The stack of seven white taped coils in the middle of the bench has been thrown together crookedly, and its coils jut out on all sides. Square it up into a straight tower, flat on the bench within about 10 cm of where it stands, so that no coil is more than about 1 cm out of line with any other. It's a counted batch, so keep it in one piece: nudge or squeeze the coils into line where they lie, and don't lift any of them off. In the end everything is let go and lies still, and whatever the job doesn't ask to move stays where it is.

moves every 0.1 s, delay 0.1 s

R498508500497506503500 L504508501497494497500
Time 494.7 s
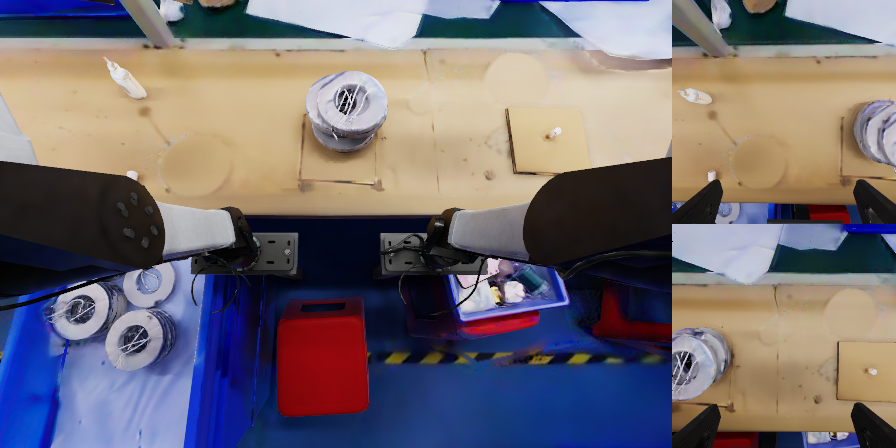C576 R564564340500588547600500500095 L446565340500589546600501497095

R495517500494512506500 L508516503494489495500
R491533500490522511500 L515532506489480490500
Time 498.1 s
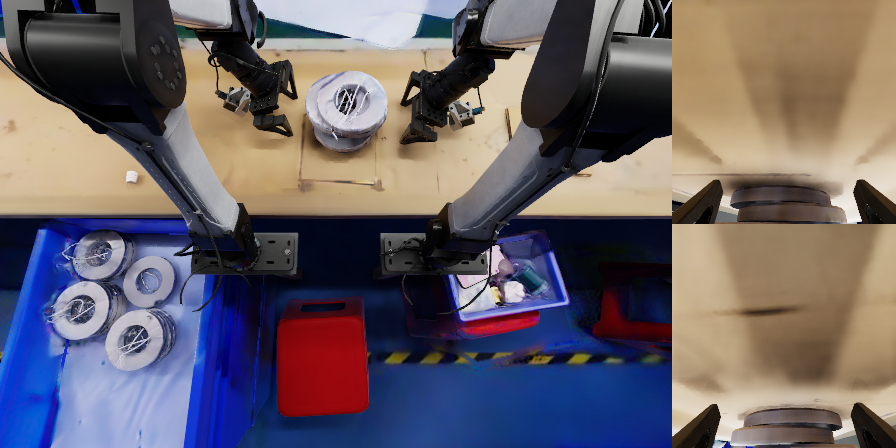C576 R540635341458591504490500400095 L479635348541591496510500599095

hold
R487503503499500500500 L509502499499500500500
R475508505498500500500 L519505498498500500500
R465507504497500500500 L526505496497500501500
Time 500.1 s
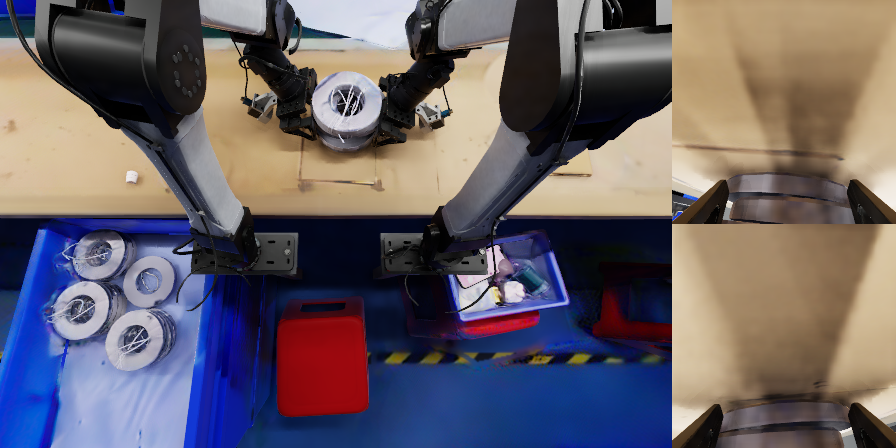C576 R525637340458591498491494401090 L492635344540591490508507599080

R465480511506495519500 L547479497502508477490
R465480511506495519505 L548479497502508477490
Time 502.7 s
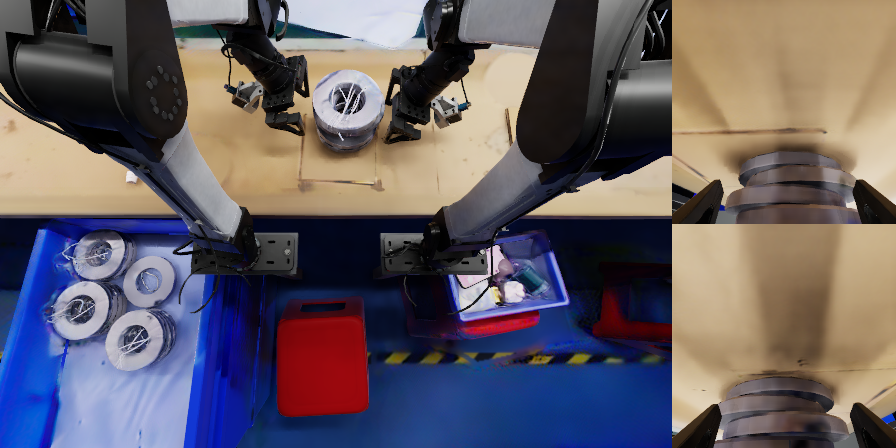C576 R531629339462593503491499400093 L486628344536593496511500599094

hold
hold
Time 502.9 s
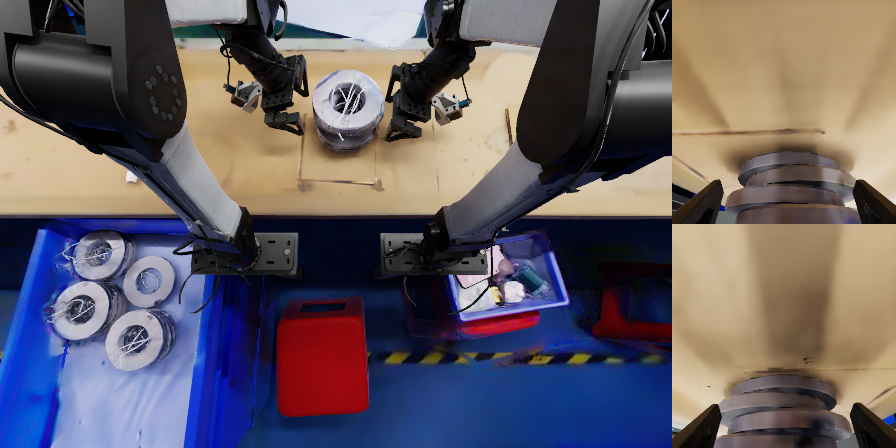C576 R531629339463593503491500400093 L486628344536593496511500599094

hold
hold
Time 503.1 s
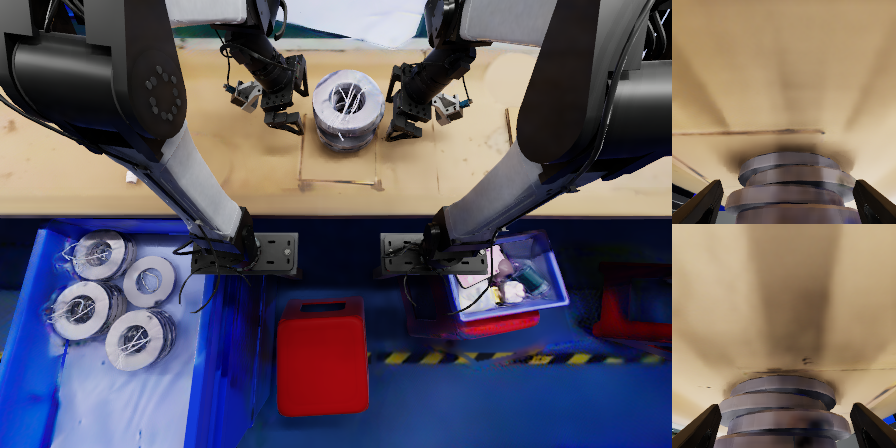C576 R531629339463593503491499400093 L486628344536593496511500599094

hold
L500502499
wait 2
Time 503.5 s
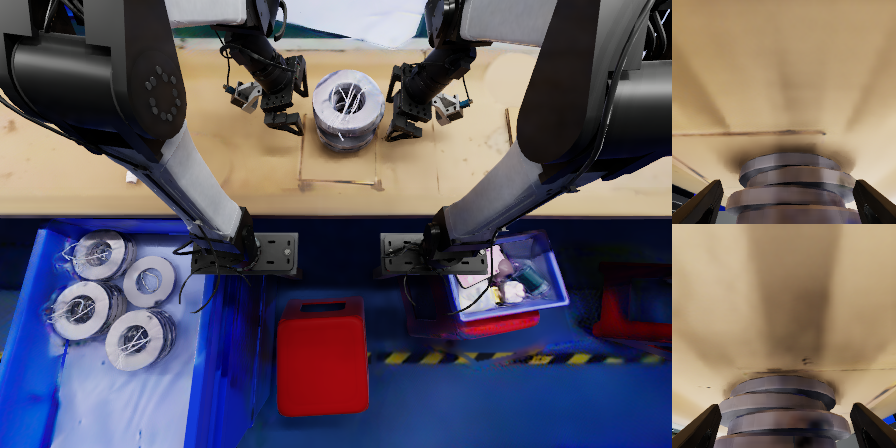C576 R531629339463593503491499400093 L486628344536593496511500599094

hold
hold
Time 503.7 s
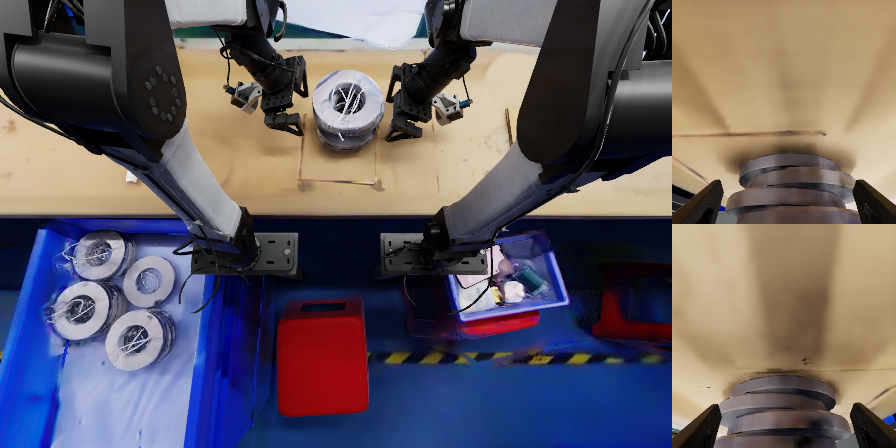C576 R531629339463593503491499400093 L486628344536593496511500599094

R508500498500501501500 L494500500
R515499497500500502500 L487499499499500498500
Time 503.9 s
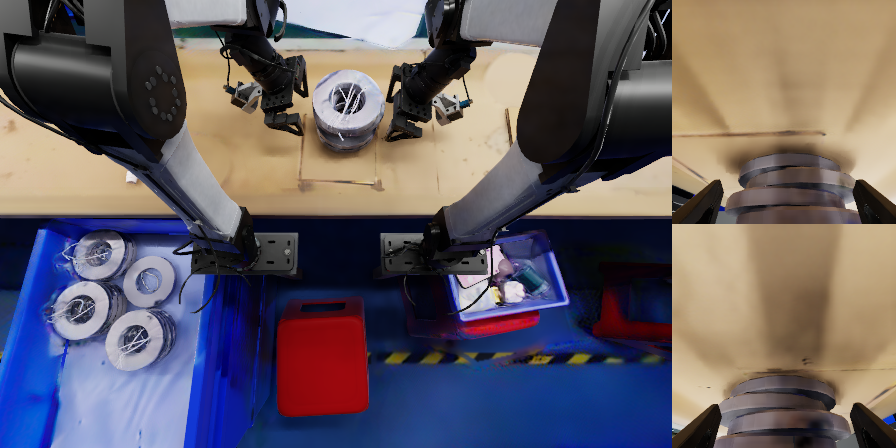C576 R532629339463593503491500400093 L486628344536593496511500599094

R518505495500500503500 L484505498499500497500
R514512494500499504500 L486511496498501497500
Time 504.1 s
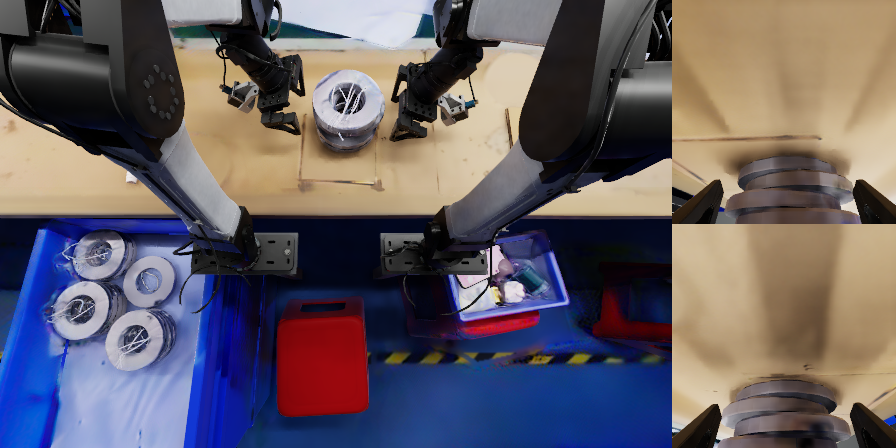C576 R536629339463593504489500401093 L482628345536593498509499600094

R507519493500498504500 L493517494498502496500
R503524494500497504500 L498521497499502495500
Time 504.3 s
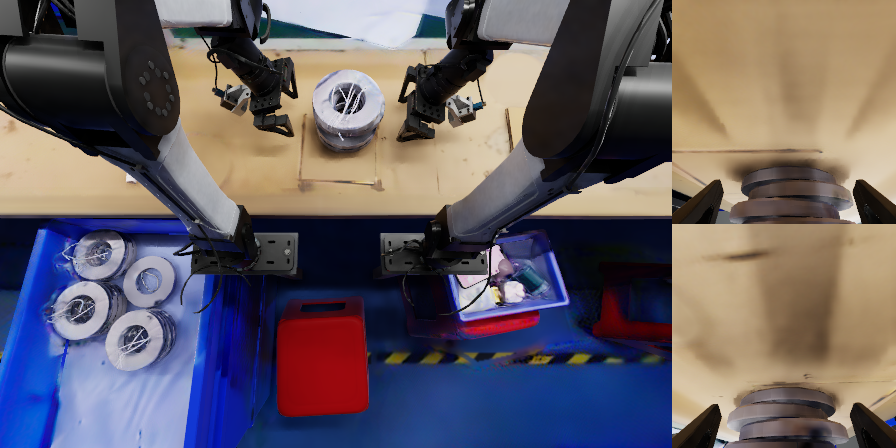C576 R539630338462592504488500401094 L480630344537593497509500600094

R499523497500497504500 L500521499499502496500
R498520500501498504500 L502520500498501496500
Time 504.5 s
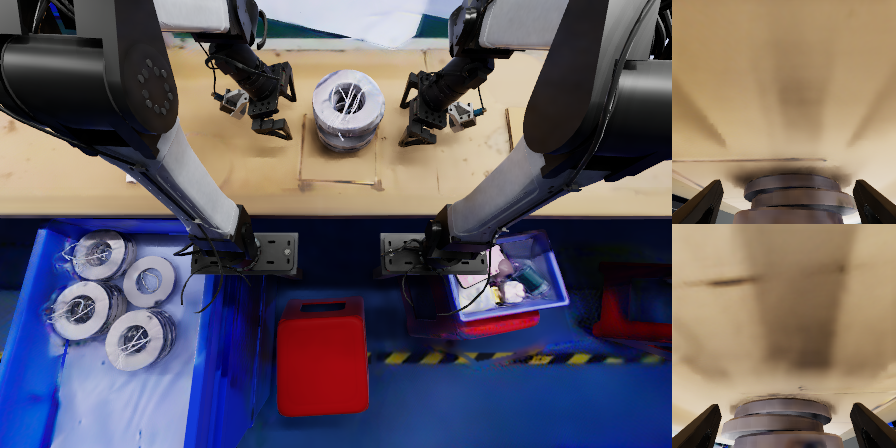C576 R539634337461592503490499401094 L479633343538592497509499600094

R497513501501499503500 L503513501499501497500
R496509501501499503500 L504509501499501497500
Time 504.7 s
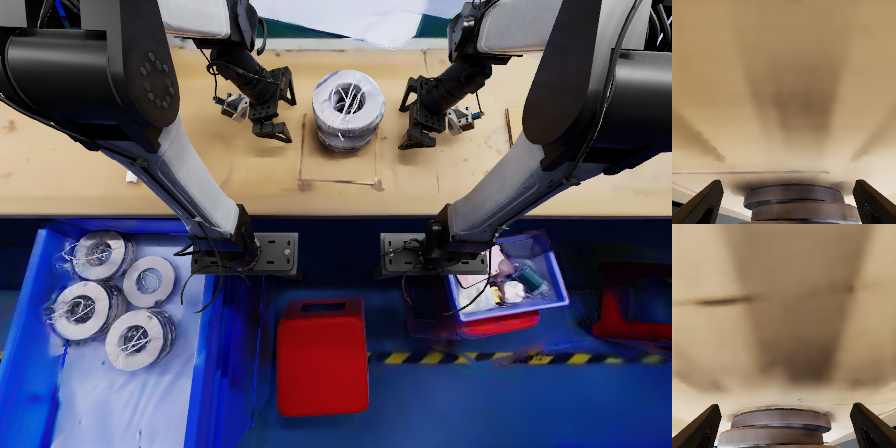C576 R539635337461592504490500400094 L479634343539592497510499600094

R496507500 L503506500498501498500
R496507498 L504506499498501498500
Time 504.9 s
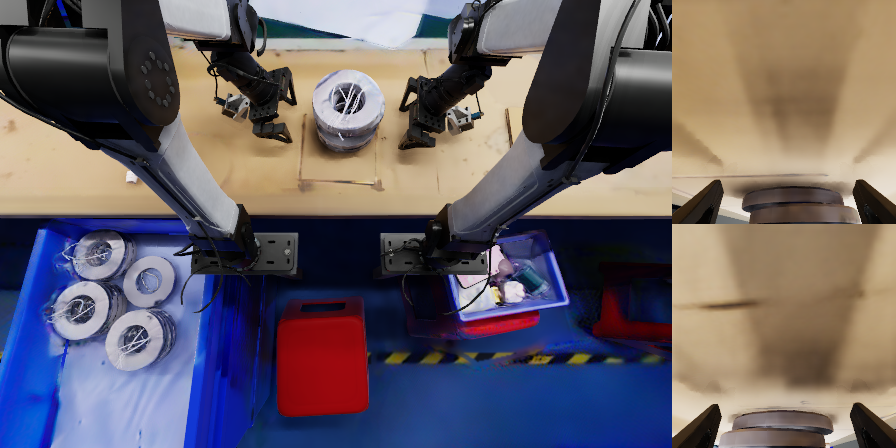C576 R539635338460592504490501400094 L479634344539592498510498599094

R496507497 L503506498497500498500
R496507497 L503506498497500498500
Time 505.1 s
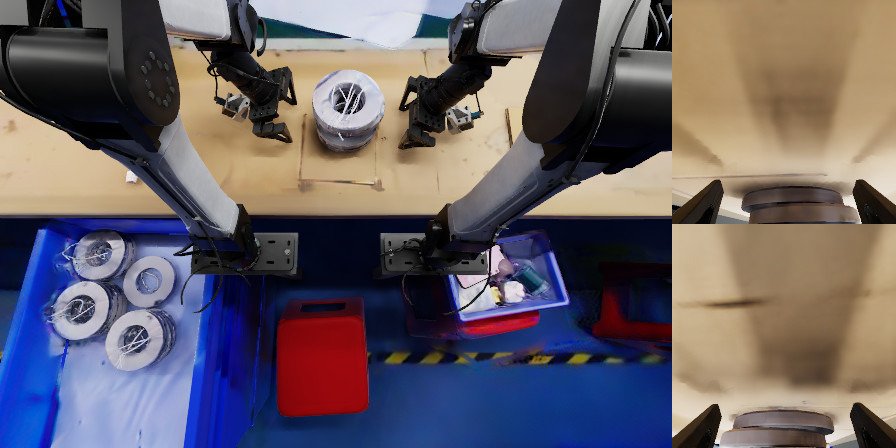C576 R539635338460592505491501400094 L479635344539592498510498599094

R497506498 L503505498497500498500
R498503499 L502502499
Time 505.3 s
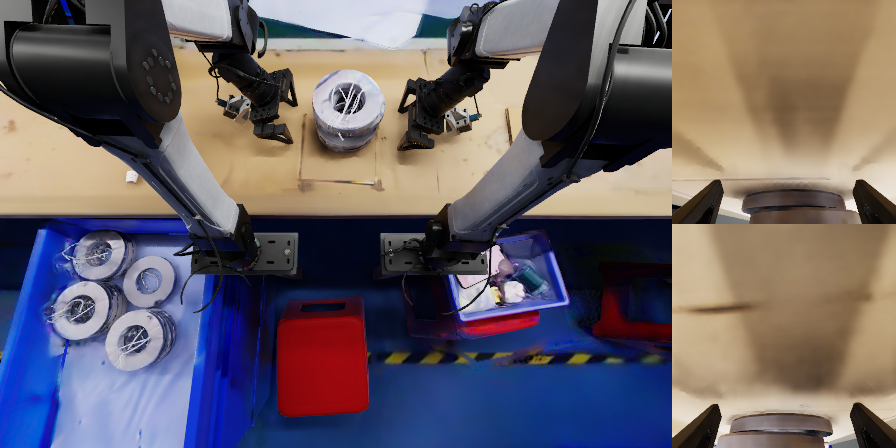C576 R539637337459591503491500400094 L479636343540592496510500599094

hold
hold
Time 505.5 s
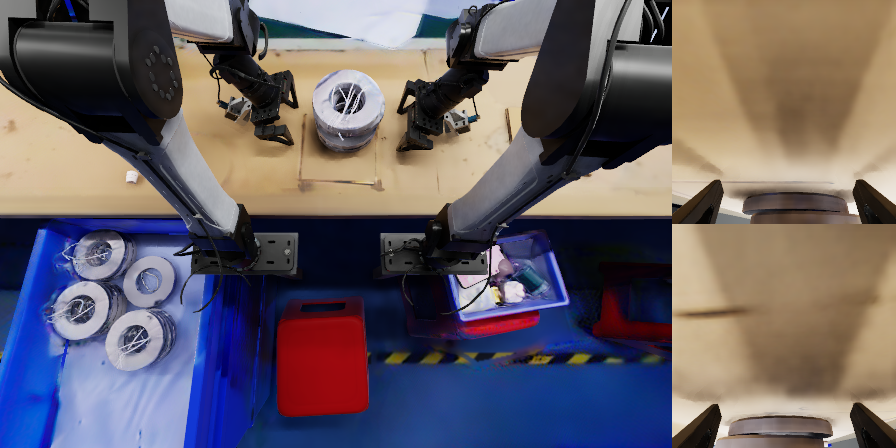C576 R538637337458591504491500400094 L480636343541591495510500599094

hold
hold
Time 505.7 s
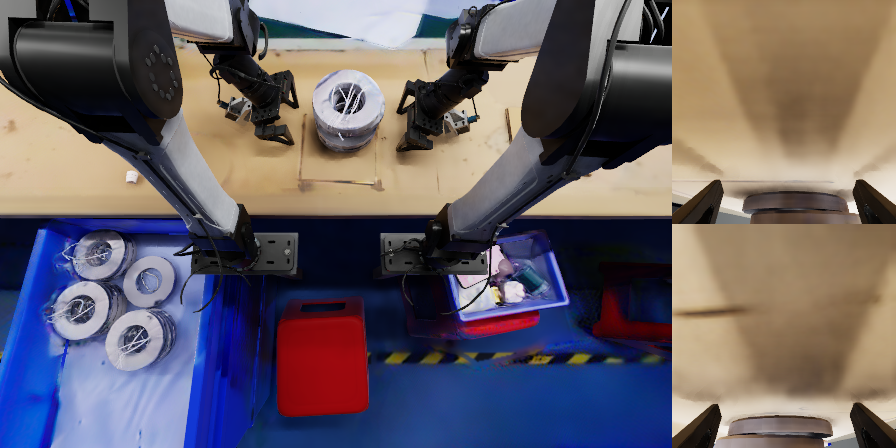C576 R538637337458591504491500400094 L480636343541591495510500599094

R491501503501500500495 L508500503501500500495
R481502507501500500495 L517501505502500500495
R473501509502501500490 L526500506502500500490
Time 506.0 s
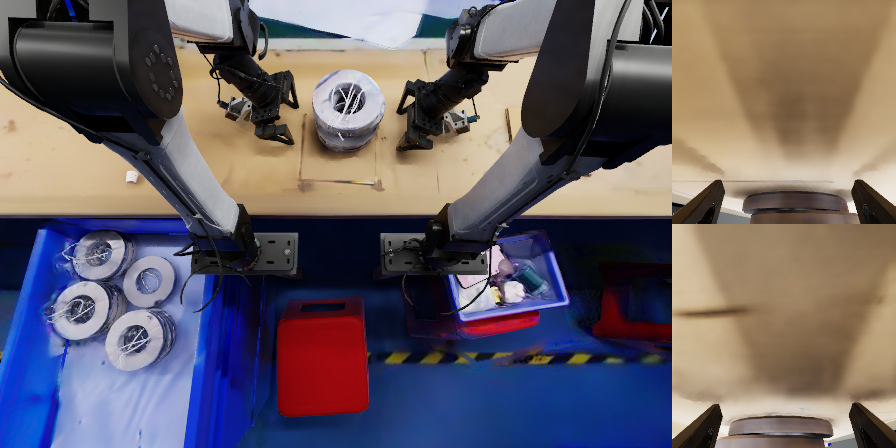C576 R537637338458591504491501400089 L480636343541591496510500599089

R467500510502501500490 L533500505503500500490
R469497510502502502490 L533498505503499498490
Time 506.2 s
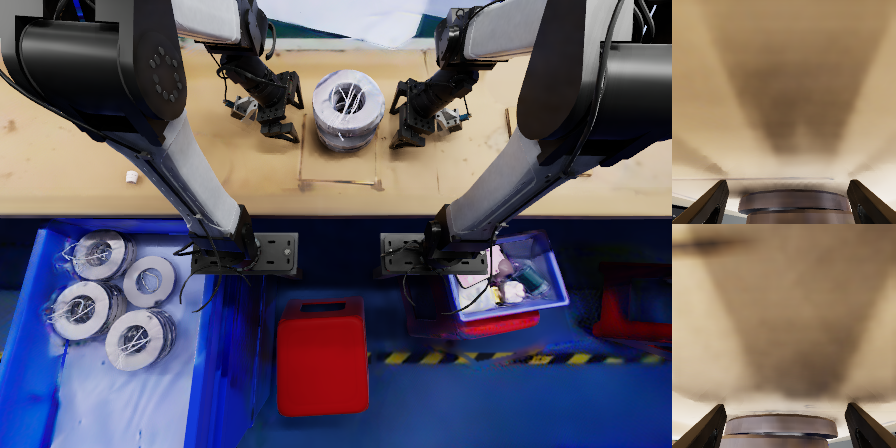C576 R532637339458591504493502400081 L485636343541591496512499599081

R471495511503502504493 L531495506503499496494
R470491511504500508500 L532491504502500492500
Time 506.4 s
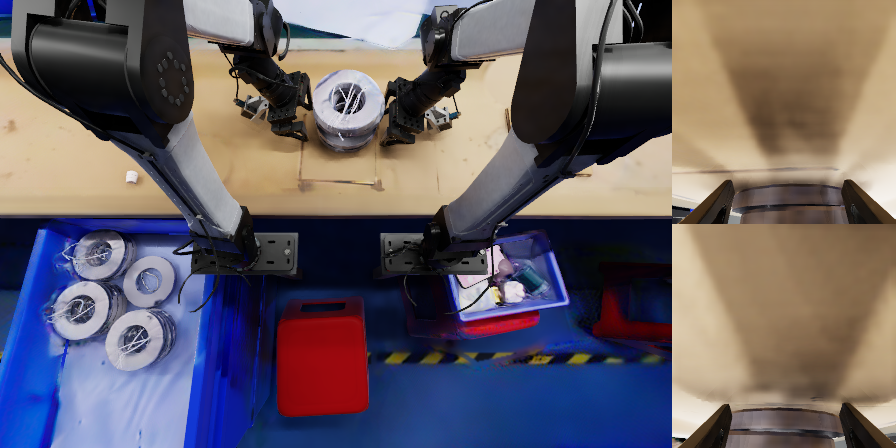C576 R527637340457590505493503400076 L490636344542591496513498599076

R467487510504498512500 L535487502501502488500
R461482508505496516500 L541483499501504484500
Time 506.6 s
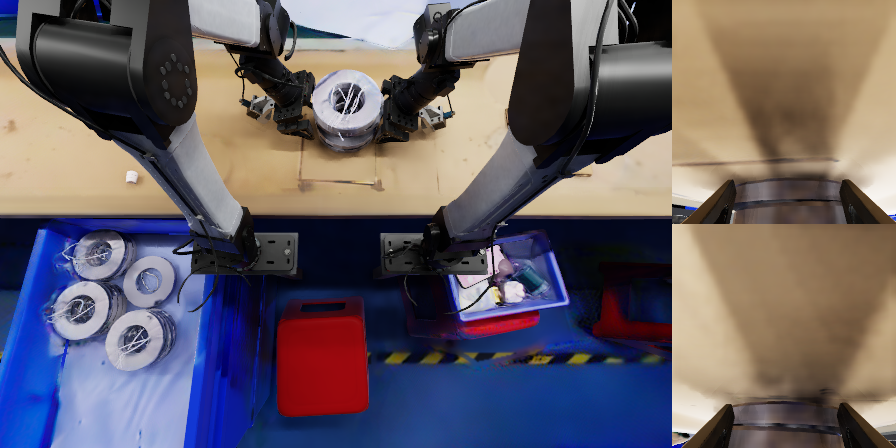C576 R525637341456589507492504400075 L491636344543590497511498599075

R453477507505493520500 L551478497502507479500
R454478505504493519495 L549478495501508479495
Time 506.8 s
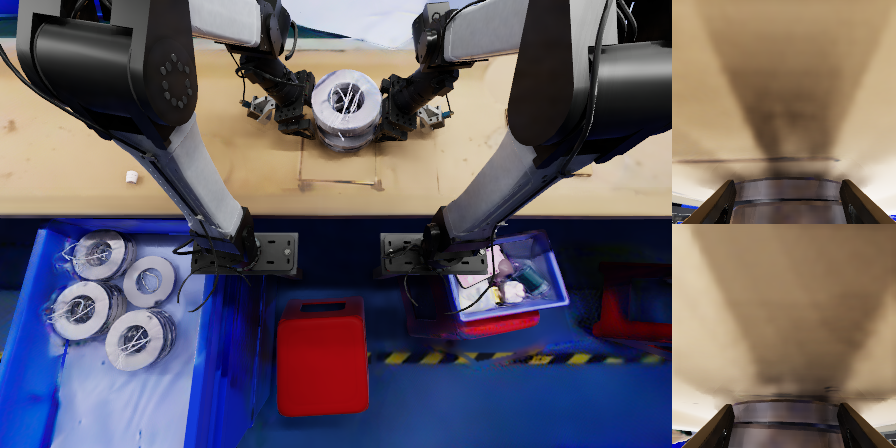C576 R525637341456589507491504400075 L492636344543590497509499600075

R455478503503493519495 L548479493501509480495
R456478502503492519490 L547479491500510480490
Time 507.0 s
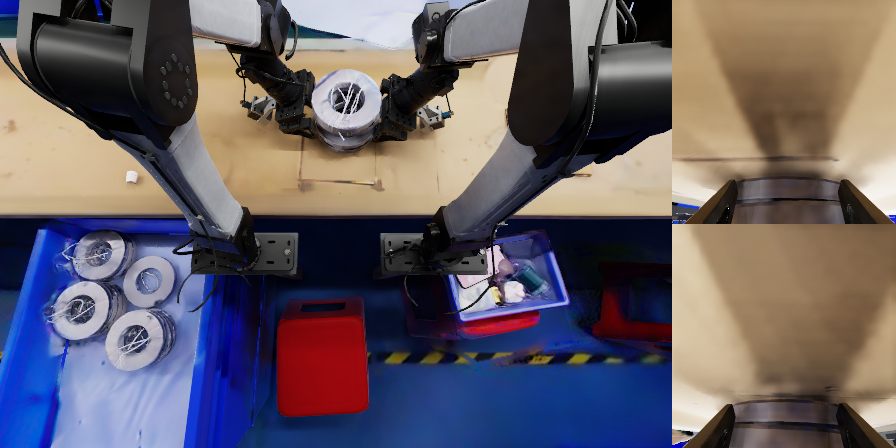C576 R525637341456589507491504401072 L492636345543590498508499600071

R457479500502492519490 L545479489499510480490
R458478500503492519490 L544479489499510480490
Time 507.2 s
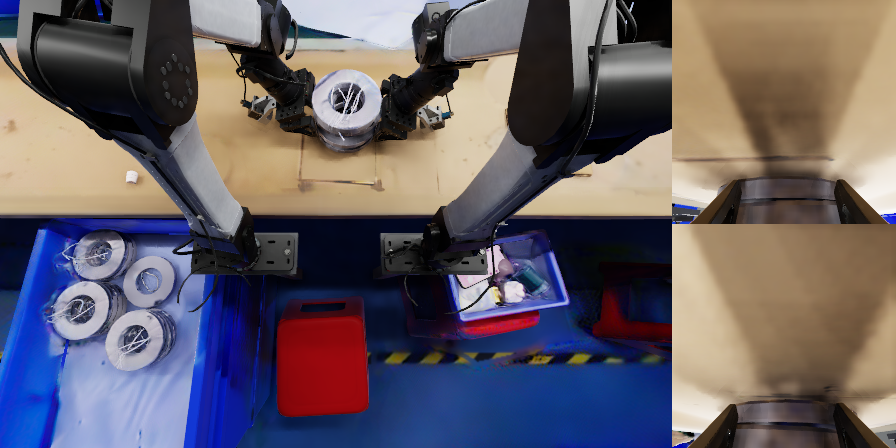C576 R526637341456590507490503401065 L492636345543590499508498600064

R455476501503491521490 L542480488499510480490
R457477501503491520490 L542480488499510480490
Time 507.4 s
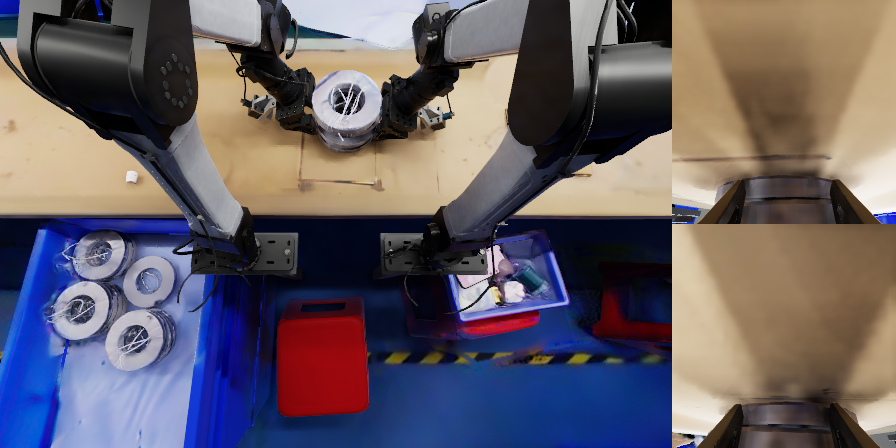C576 R526637341456590507490503401059 L492636345543590499509497600058

R458477501503491520490 L543480487498510480490
R457477502504492520490 L544480487498509480490
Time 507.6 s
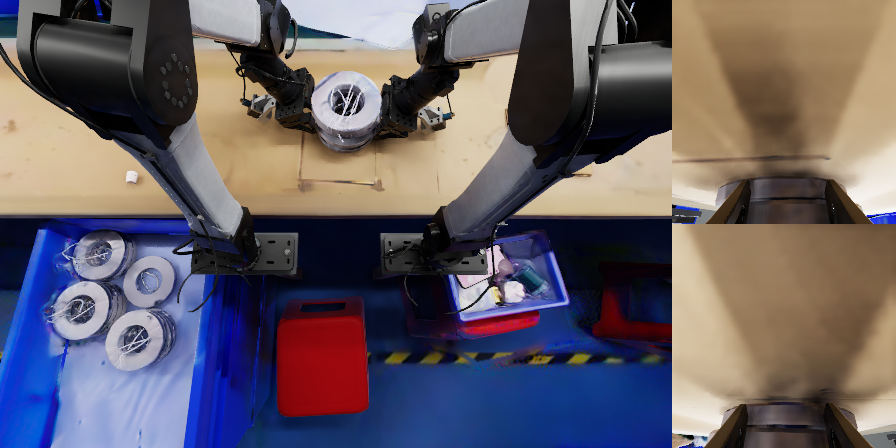C576 R526637341456590506490502401053 L492636345543590499509497600052

R457477503504492520490 L544480487498509480490
R457477503504492520490 L544480487498509480490
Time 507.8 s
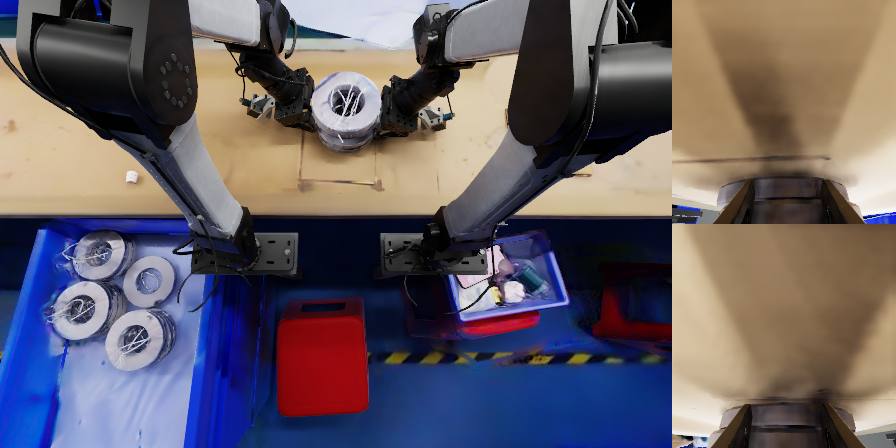C576 R526637340456590506490502401047 L491636345543590498509498600045

R456477503504492520490 L545480488498509480491
R469483503503494514492 L533486491499507486494
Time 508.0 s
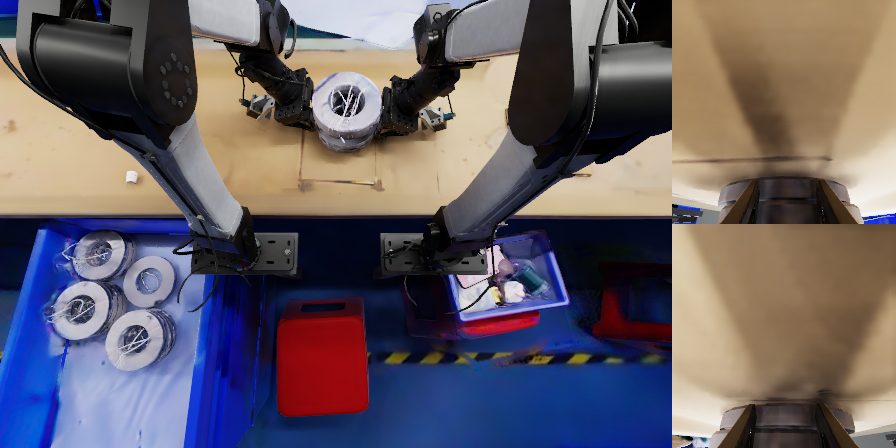C576 R527637340457590506490502401041 L491636345543590498509498600039

R481489502502496509494 L520491495500504491500
R492494501501498504515 L508495498501503496516
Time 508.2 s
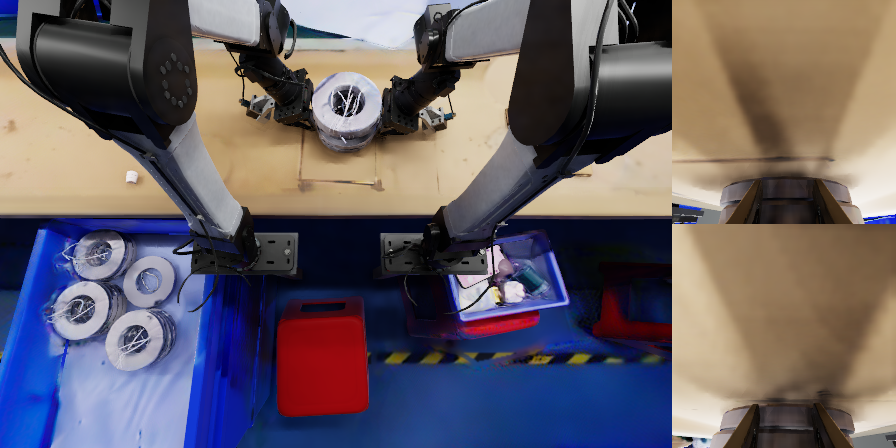C576 R527637340457590506490502401038 L491636345542590497509498600037

R501497501501499500516 L498499499501501500517
R507499499499500498510 L493501502502500502510
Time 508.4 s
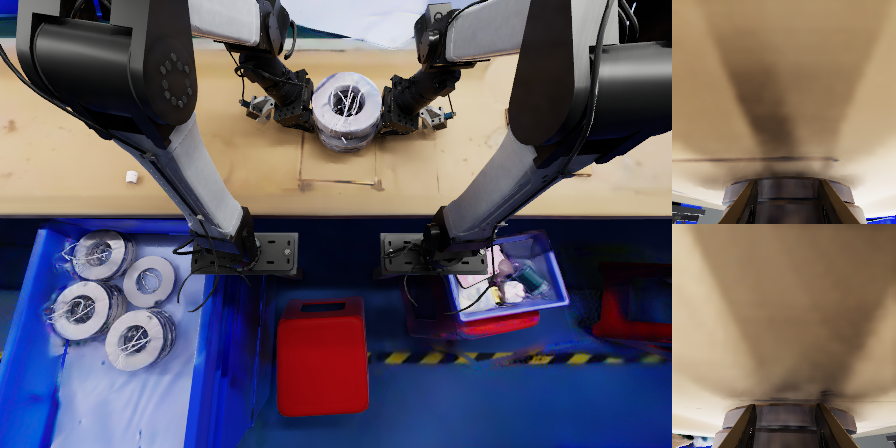C576 R526637341456590507491503400053 L491636344543590496510499599053

R514492496497500496540 L486493501500500504540
R518484494496500495540 L482485500499500506540
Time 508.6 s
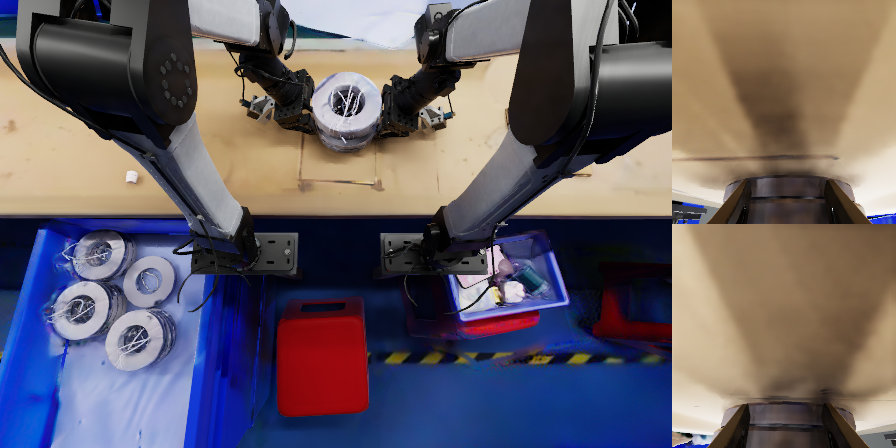C576 R527637340456590506491502400072 L491636344543590496510499599073

R517477496497500494522 L483479500499500507521
R513473499499500493500 L487476500500501507500
